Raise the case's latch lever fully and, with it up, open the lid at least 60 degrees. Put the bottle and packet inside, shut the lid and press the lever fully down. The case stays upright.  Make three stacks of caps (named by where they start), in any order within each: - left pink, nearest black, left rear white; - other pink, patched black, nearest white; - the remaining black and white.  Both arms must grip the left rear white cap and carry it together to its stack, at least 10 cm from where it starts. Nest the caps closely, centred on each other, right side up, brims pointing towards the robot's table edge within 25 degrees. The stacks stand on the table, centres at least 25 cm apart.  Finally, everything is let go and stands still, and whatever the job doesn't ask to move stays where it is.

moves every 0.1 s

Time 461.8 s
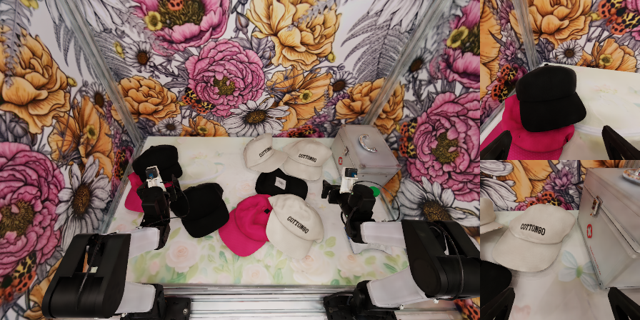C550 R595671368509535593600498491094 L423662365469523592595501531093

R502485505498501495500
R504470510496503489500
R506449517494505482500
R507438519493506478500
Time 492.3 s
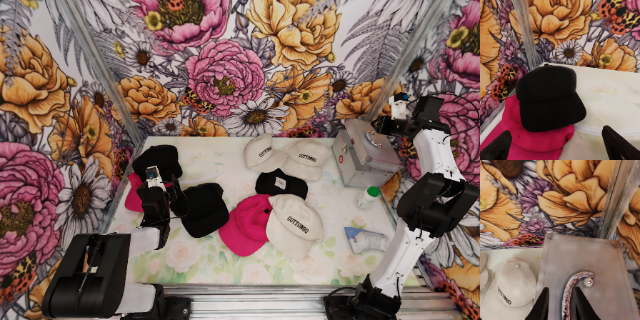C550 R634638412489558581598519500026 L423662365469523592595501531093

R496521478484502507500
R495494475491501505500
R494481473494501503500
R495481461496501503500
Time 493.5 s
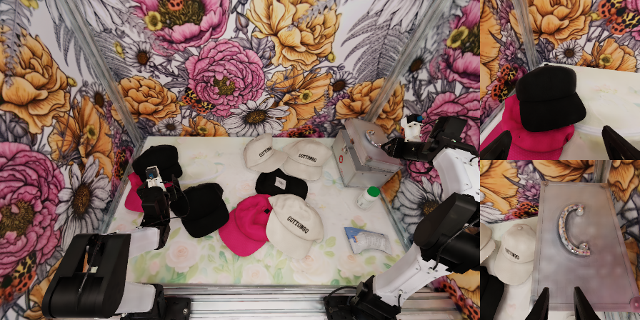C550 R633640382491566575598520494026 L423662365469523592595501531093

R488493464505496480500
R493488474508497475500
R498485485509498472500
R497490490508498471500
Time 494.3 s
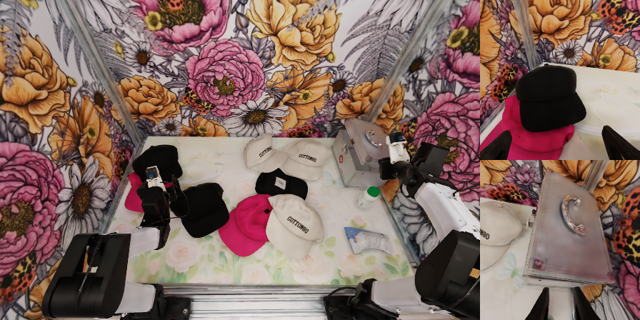C550 R629644371518554582596473497026 L423662365469523592595501531093

R499486491509500470500
R500485492509500470500
R499486492509500470500
R499486492509500470500
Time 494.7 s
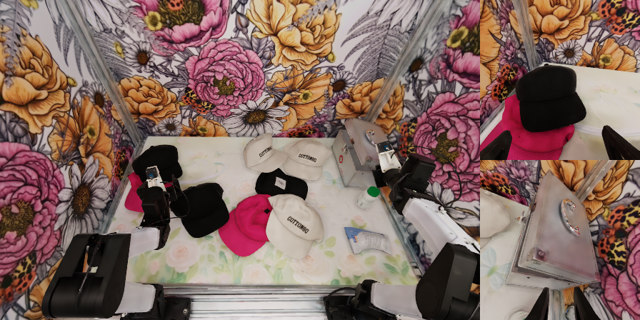C550 R627646369529543586586449496026 L423662365469523592595501531093

R499486492509500470500
R499484491510500470500
R499483492510500470500
R498482492510500470500
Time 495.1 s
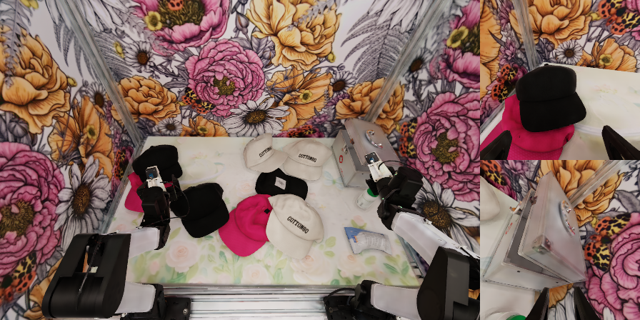C550 R626648366537530588572431494026 L423662365469523592595501531093

R498481493511500470500
R497482492511500470500
R497487494510500471500
R497493496509500471500
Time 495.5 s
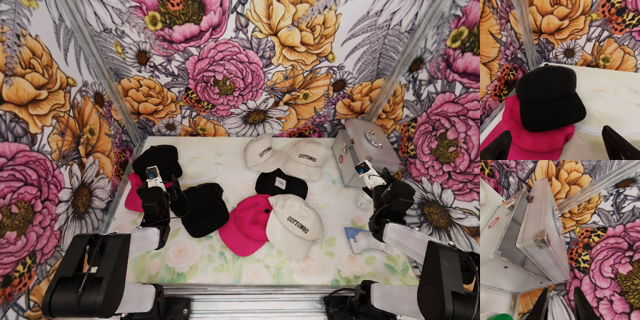C550 R625648363542510590548413488026 L423662365469523592595501531093

R498496500507500478500
R498494503506500485500
R498490505506500491500
R498493505505500494500
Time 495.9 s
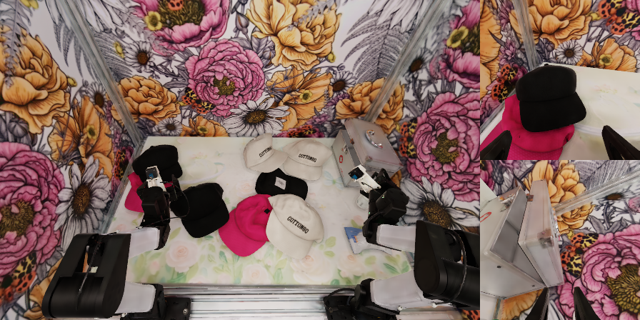C550 R625649364542501591536408484026 L423662365469523592595501531093

R499501504502500496500
R499505504
R498507503
R498506503
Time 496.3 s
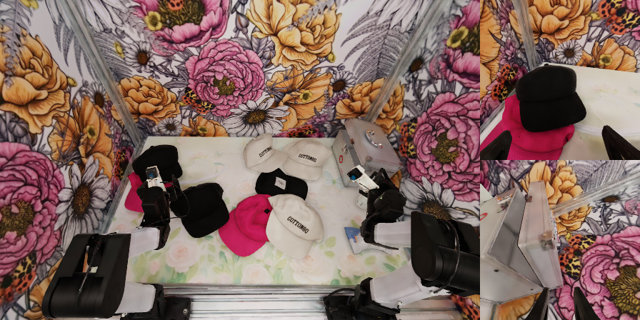C550 R625650365542497591533407481026 L423662365469523592595501531093

R498505502
R498503501
R498503501
R498504501
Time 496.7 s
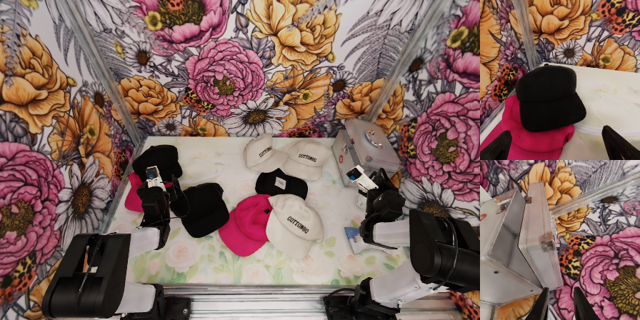C550 R625650365542495591532407480026 L423662365469523592595501531093

R499505501
R500505501
R500504501
R500503501
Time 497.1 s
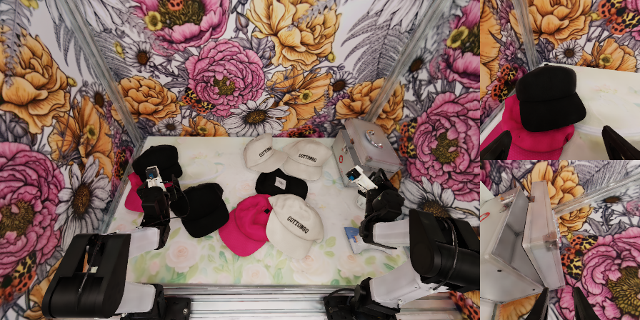C550 R625651365542497591532407482026 L423662365469523592595501531093

hold
hold
R500498500
R500497500
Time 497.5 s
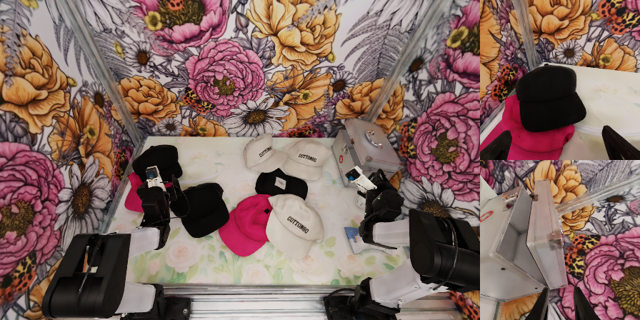C550 R625652365542499591532407483026 L423662365469523592595501531093

R500497500
R500497500
R500497500
R500497500
R499499504501501498540
R499500508501501496540
R499502512501501495528
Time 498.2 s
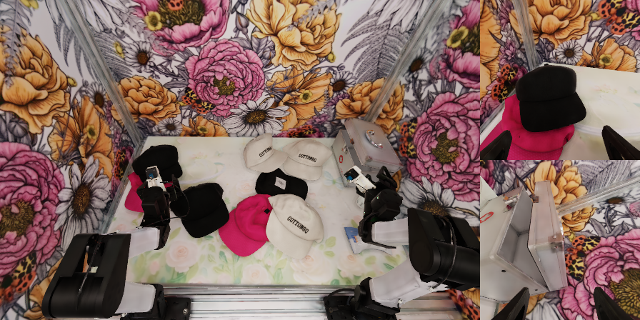C550 R624653367542498591531406484067 L423662365469523592595501531093

R500503513501502494507
R500502513502502494500
R500500513502502494500
R502498517503502496500
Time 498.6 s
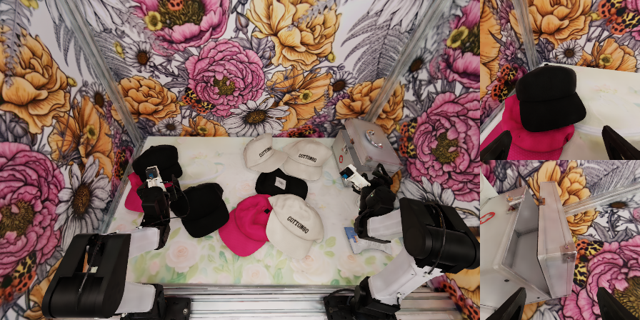C550 R624655371543497590526405484071 L423662365469523592595501531093

R502497520503502497500
R503497522502502498500
R502499520
R502502517
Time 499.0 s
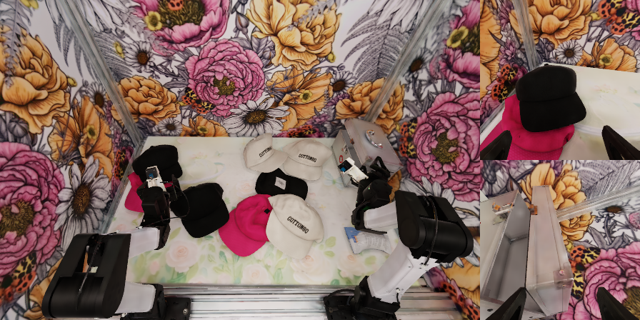C550 R624652378544492590524405480071 L423662365469523592595501531093

R502506512
R502510510
R502510509
R502509511
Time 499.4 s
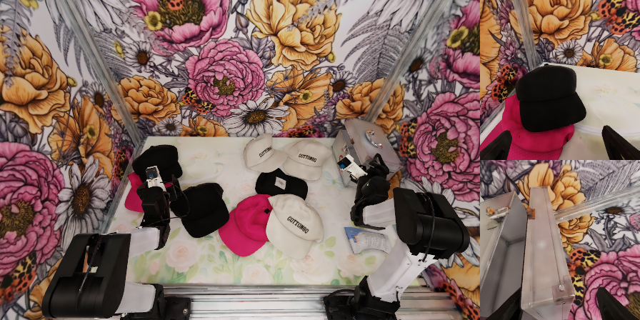C550 R624652380544492589523405480071 L423662365469523592595501531093

R501508511
R501509511
R501510510
R501510508
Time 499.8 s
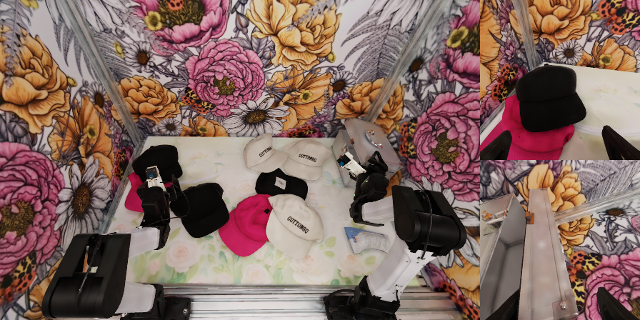C550 R625651383544492589523405480071 L423662365469523592595501531093

R501510505
R500509503
R500509503
R500509503
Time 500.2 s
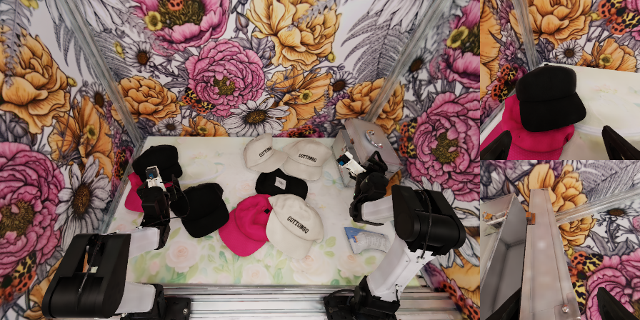C550 R624652384544492589524405480071 L423662365469523592595501531093

R501509502
R501508502
R501504501
hold
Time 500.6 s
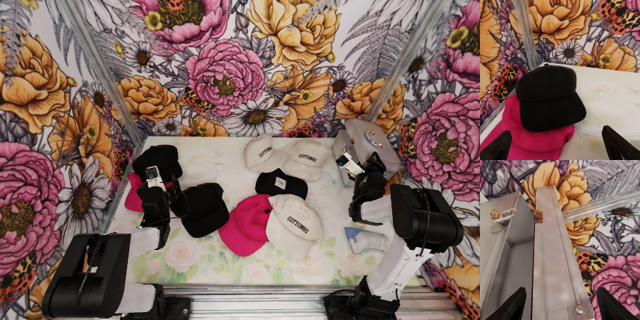C550 R625654384544494589524405482071 L423662365469523592595501531093

hold
hold
R500500500500500500495
R500500500500500500495
R500500500500500500494
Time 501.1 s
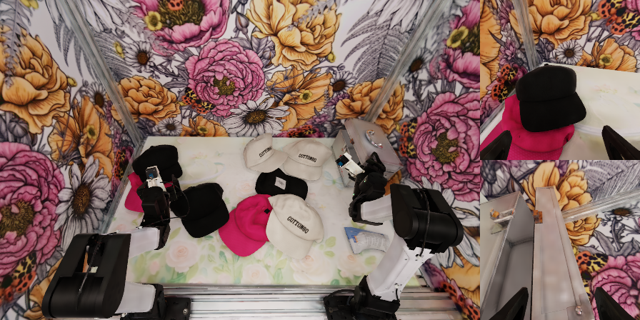C550 R625654384544494589524405482067 L423662365469523592595501531093

R500500500500500500494
R500500500500500500494
R500500500500500500494
R500500500500500500494
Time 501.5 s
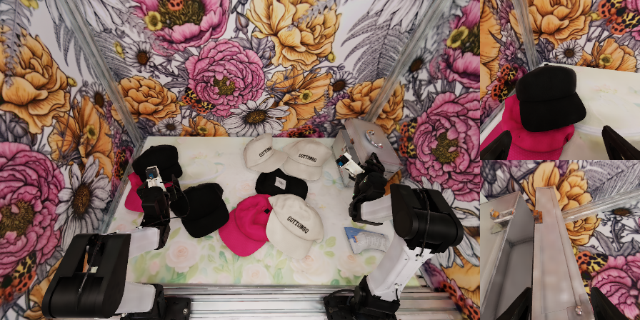C550 R625654384544494589524405482058 L423662365469523592595501531093

R500500500500500500494
R500500500500500500494
R500500500500500500494
R500500500500500500494
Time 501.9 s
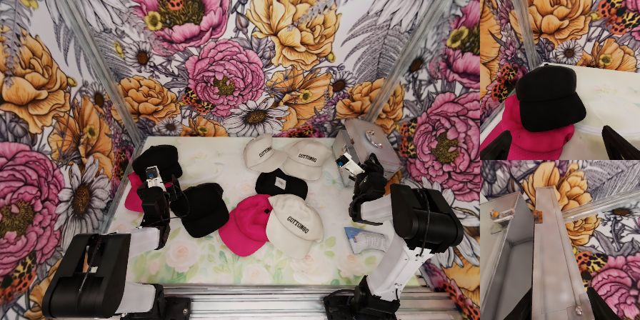C550 R625654384544494589524405482050 L423662365469523592595501531093

R500500500500500500494
R500500500500500500494
R500500500500500500494
R500500500500500500494
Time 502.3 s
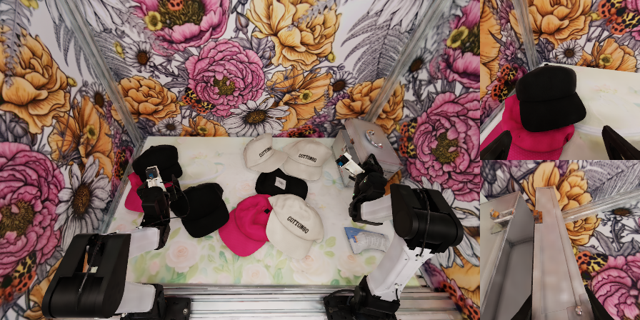C550 R625654384544494589524404482042 L423662365469523592595501531093

R500500500500500500494
R500499500501500500495
R500500500501500500495
R500499500501499501507
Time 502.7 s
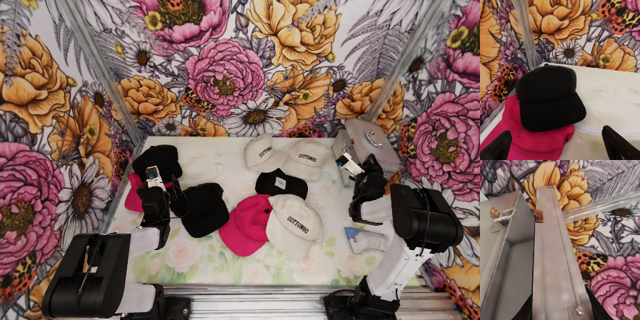C550 R625654384544494589523404483041 L423662365469523592595501531093

hold
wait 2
R503493499501500507500
R506487499502499513500
R510480498502499520500
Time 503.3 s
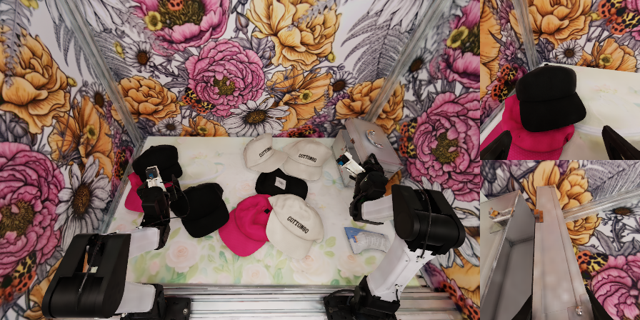C550 R625653384545496589526405483041 L423662365469523592595501531093

R513474498503498526500
R516473497503498529500
R517473497503498530500
R518474497503498531500
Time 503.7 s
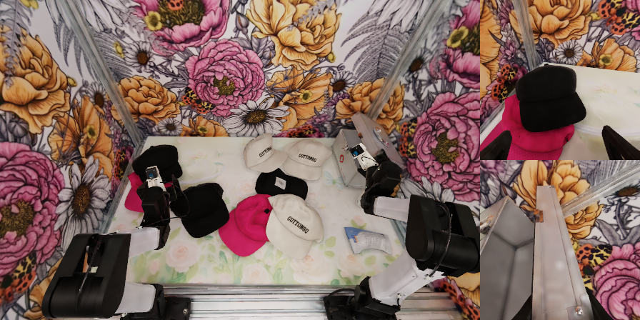C550 R630647384545505589545413482041 L423662365469523592595501531093

R519475496503498531500
R520477496503498531500
R519478495503498531500
R519480495504498532500
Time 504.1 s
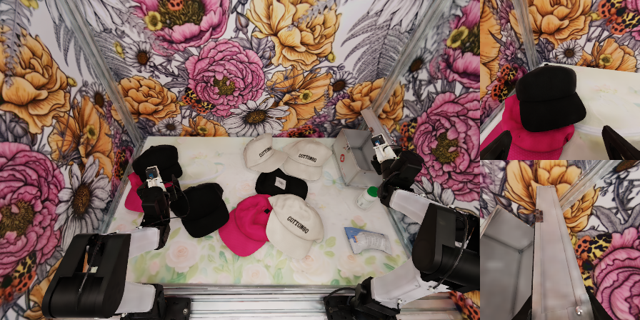C550 R638640384541516590569431481041 L423662365469523592595501531093

R520482494503498532500
R522485494503498532500
R522488493502499531500
R515493493501499524500
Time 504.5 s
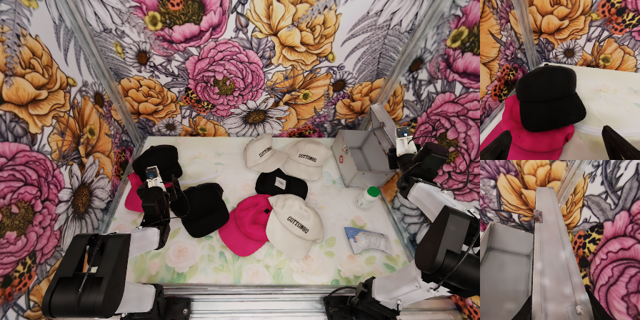C550 R646635383534524591586453480041 L423662365469523592595501531093

R513496494501499521500
R513497495501499519500
R514498496501500518500
R512498496501500516500
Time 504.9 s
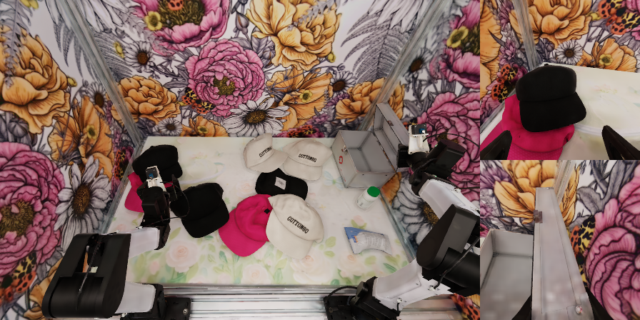C550 R650634382530528591592465480041 L423662365469523592595501531093

R507499496500500512500
R507500496500500512500
R507500496500501512500
R508500496500500513500
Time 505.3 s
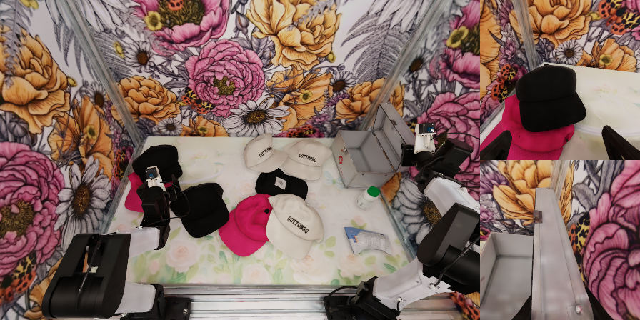C550 R652633382527530591594474480041 L423662365469523592595501531093

R509501496500500513500
R507501496500500511500
R504501496500500508500
R501501496500501506500
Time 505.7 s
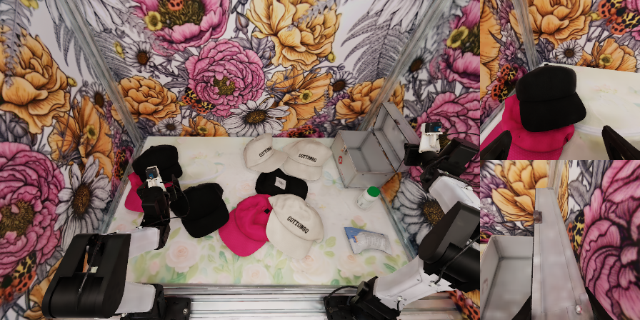C550 R654633382525531592596479480041 L423662365469523592595501531093

R500501496499501505500
R500501496499501505500
R501501496499501505500
R500502497499500505500
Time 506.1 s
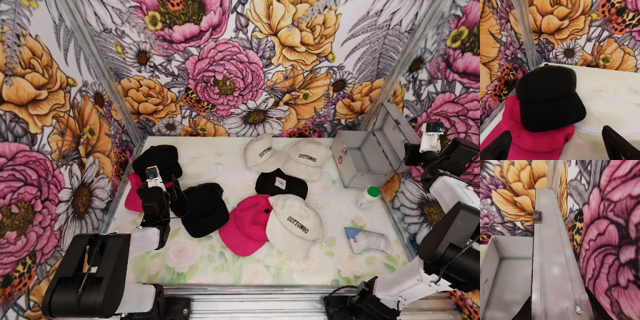C550 R655633382525532591596481480041 L423662365469523592595501531093

R500501497499500504500
R499501498
R498502499
R498502499
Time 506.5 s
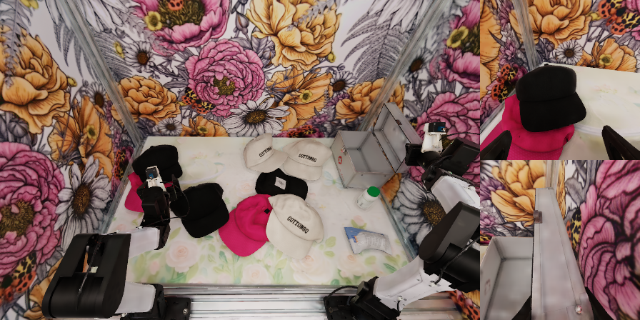C550 R655633381525532591596484479041 L423662365469523592595501531093

R498501499
R498502499
R498502499
R498502499
R498501499
R498501499500499500519
R498501499500499500519
R499498500501500498512
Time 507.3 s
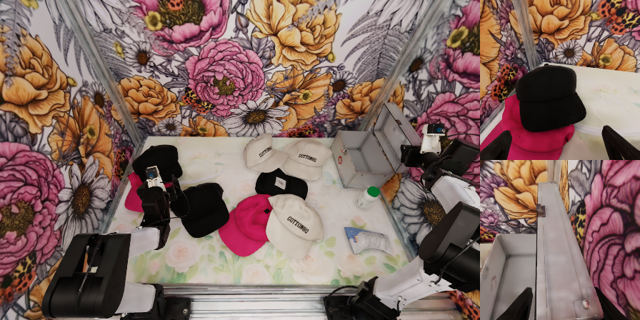C550 R654635381523535591597488481059 L423662365469523592595501531093

R502493501502500495500
R503492501502501495500
R503491501502501495500
R503491501502501495500
R503491501502501495500
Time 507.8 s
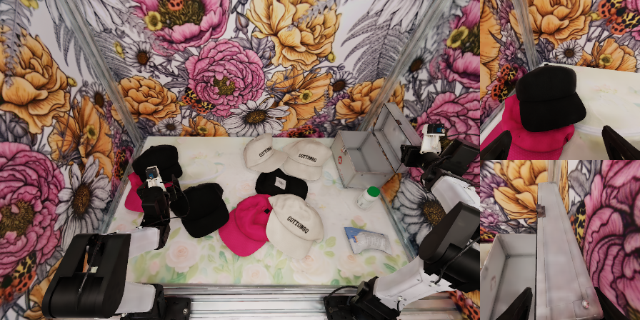C550 R654635381523535591597487480059 L423662365469523592595501531093

R502492500502500496500
R501495500
R500498492
R499500483
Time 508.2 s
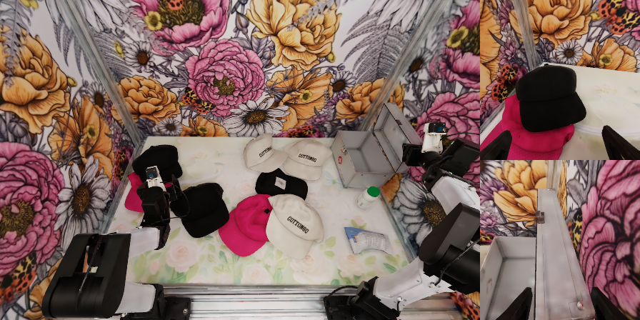C550 R654633380525532591597484480059 L423662365469523592595501531093

R499502469
R499500461
R498501469
R490509473498499503500
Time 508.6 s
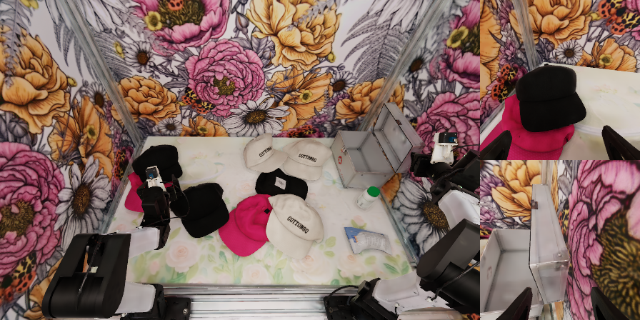C550 R655632368528531591596482477059 L423662365469523592595501531093

R482520475495499505500
R482524477494500506500
R480528480492502508500
R478533483491504509500
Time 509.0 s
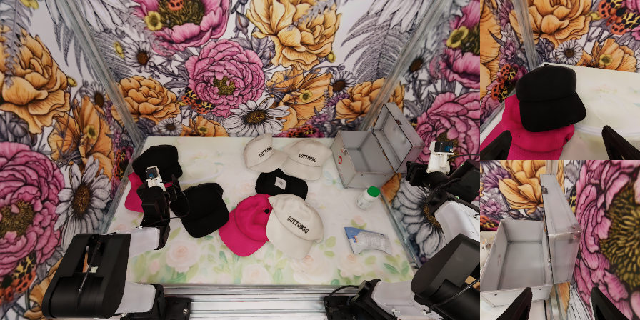C550 R650636361528535589596484476059 L423662365469523592595501531093

R473542482489506511500
R478536488490505510500
R478535488490506511500
R479535486490507511500
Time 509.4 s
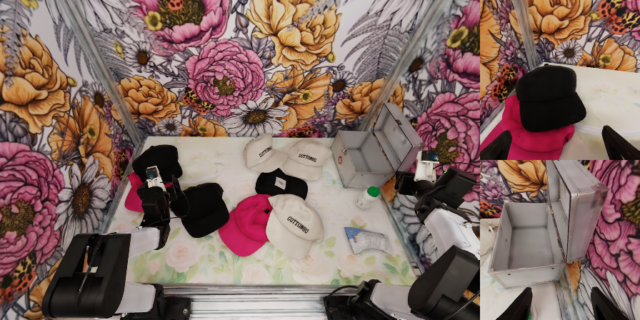C550 R643645357529544585596487474059 L423662365469523592595501531093

R472542483489508512500
R478535486491507511500
R479535486490507511500
R480534485490508511500
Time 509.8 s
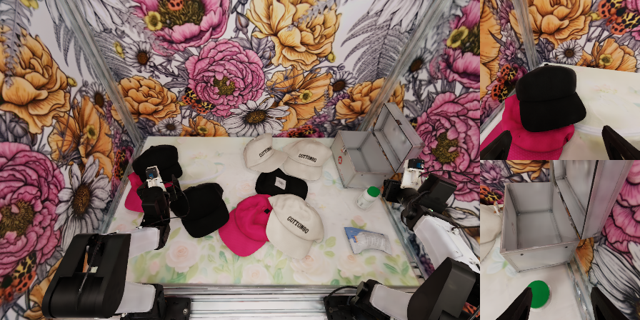C550 R636653354530551581595491471059 L423662365469523592595501531093

R477536484490508511500
R478534484490507510500
R487526488492506508500
R490522490493506507500
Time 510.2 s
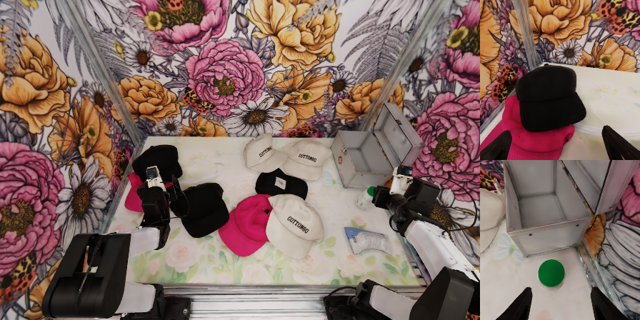C550 R629660350530558576594495467059 L423662365469523592595501531093

R490521491494505507500
R487521491494504507500
R489520491494504507500
R490517492494504506500
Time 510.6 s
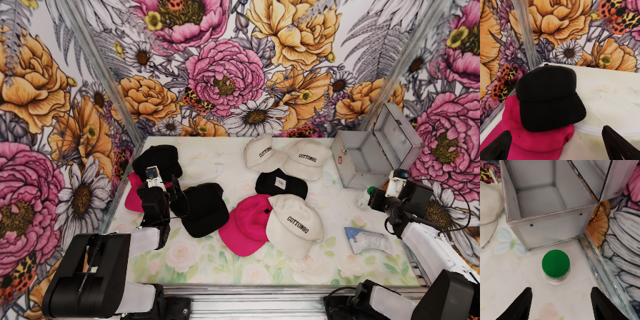C550 R627664348530562573593497464059 L423662365469523592595501531093

R491517492495504506500
R490517492495503505500
R491517492495503505500
R492515493495503505500
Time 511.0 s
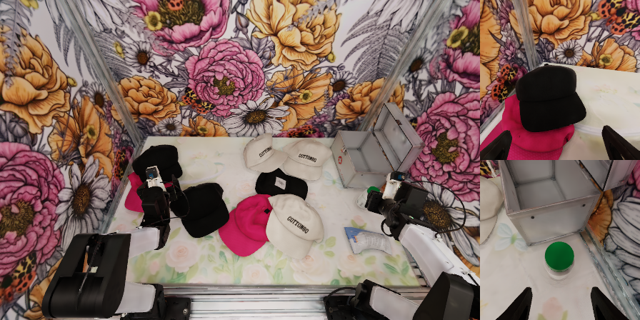C550 R625666347531563571593497462060 L423662365469523592595501531093

R494513495495502505500
R495511495496502504500
R495510496496502504500
R495510496496501504500
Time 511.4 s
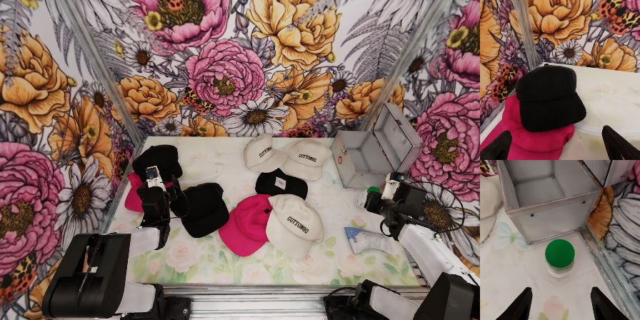C550 R625667347531564570592498461060 L423662365469523592595501531093

R495510496496501504500
R496510496497501504500
R496508497497501503500
R497507498498501502500
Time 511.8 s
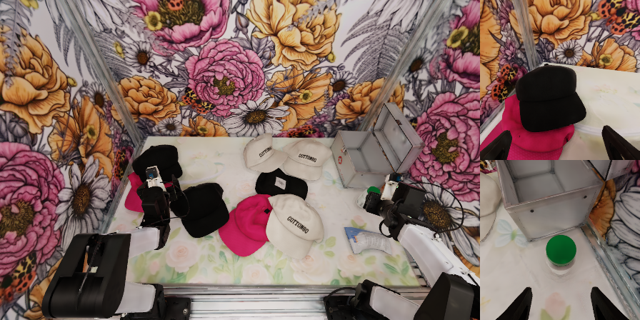C550 R624668346530566569592499461060 L423662365469523592595501531093

R498505499
R500504499
R501503499
R501503500
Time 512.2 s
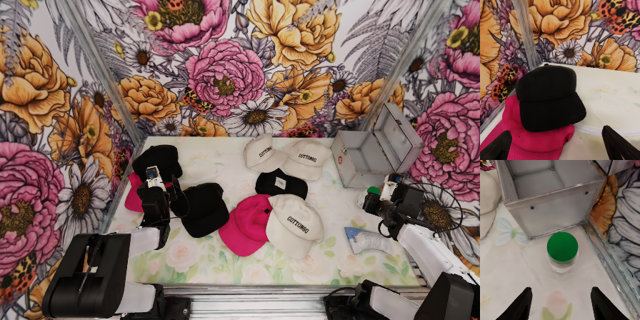C550 R624669346530567568592500460060 L423662365469523592595501531093

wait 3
R501498501
hold
hold
R500498501
hold
hold
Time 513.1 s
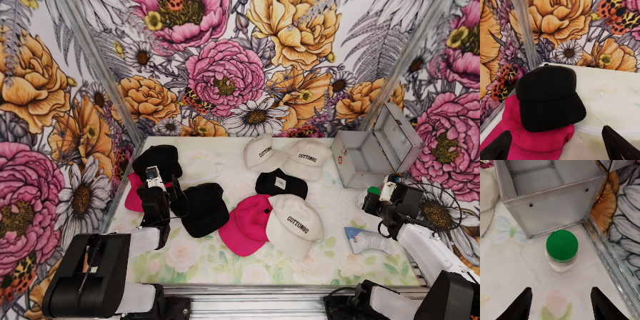C550 R624670345530568567592500460060 L423662365469523592595501531093

R503504507500499500521
R507511514500499500521
R509516519500499500511
R510514523
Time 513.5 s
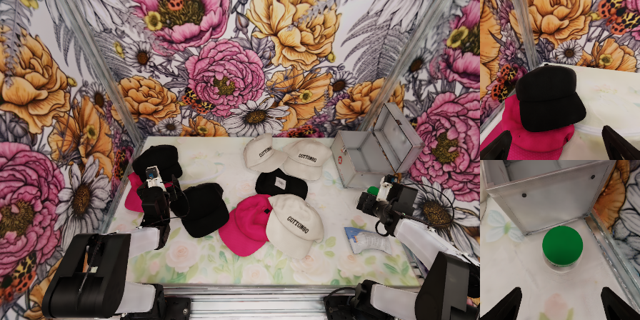C550 R625677348528571565592500460080 L423662365469523592595501531093

R511507525505499498500
R511502526506499498500
R511498525506499497500
R509493520506499497500
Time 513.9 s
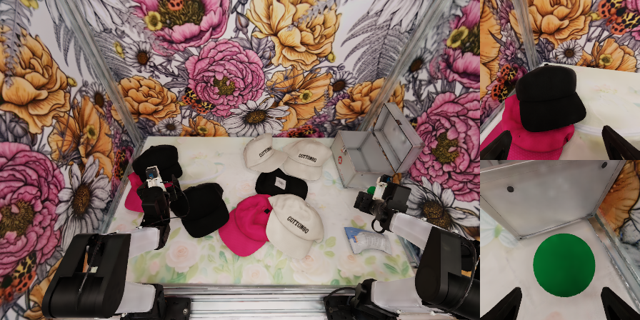C550 R627682352528571565592500460080 L423662365469523592595501531093

R508492518505499498500
R507493516504499498500
R507496516504499499500
R506498514503499499500
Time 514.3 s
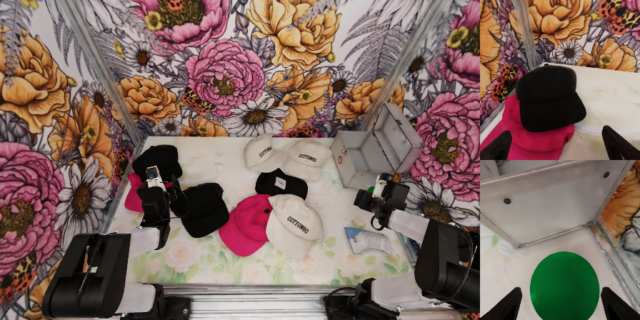C550 R628683355529569566592500460080 L423662365469523592595501531093

R506498513503499499500
R506497514503499499500
R506495513503499499500
R505494511503499499500
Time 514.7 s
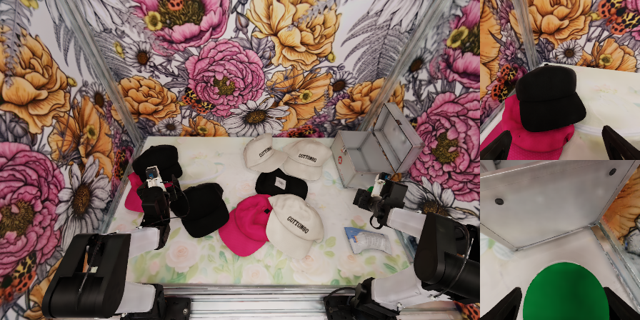C550 R629685357529569566592500460080 L423662365469523592595501531093

R504493509503499499500
R504493507
R503494506
R503494506
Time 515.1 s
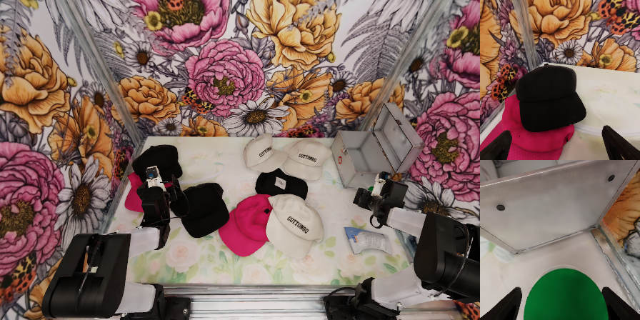C550 R629684358529568567592500460080 L423662365469523592595501531093

R503495505
R502496504
hold
hold
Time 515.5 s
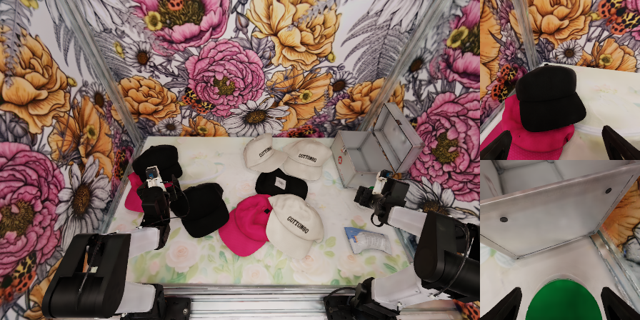C550 R630683359529567568592500461080 L423662365469523592595501531093

hold
hold
R500501499500501500495
R500501499500501500495
R500501499500501500490
